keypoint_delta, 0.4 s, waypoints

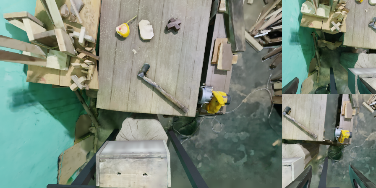R 322 227 -205, 1 90 44, 100 -1 -1, 59. L -375 225 -204, 0 87 50, 100 0 0, 92. Camera 500, -4 100 -5, 100 4 0

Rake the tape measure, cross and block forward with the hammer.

R484558508474484506463491531 L512569500521482509523486537
